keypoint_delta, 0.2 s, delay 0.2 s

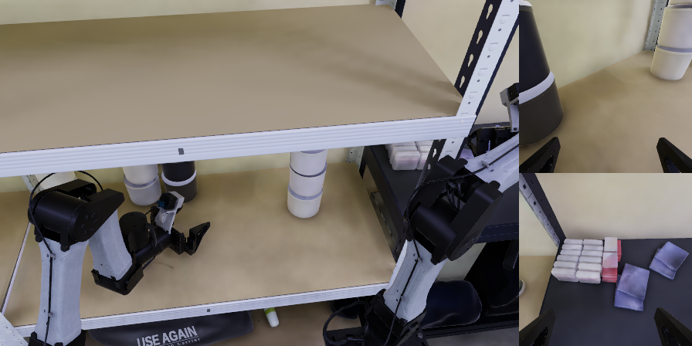R 489 581 691, -11 54 83, 99 1 13, 95. L -168 827 680, 61 18 77, 78 1 -62, 94. Camera 880, 0 70 71, 100 0 0

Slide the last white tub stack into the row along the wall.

R500500500 L550503514507500492503502502
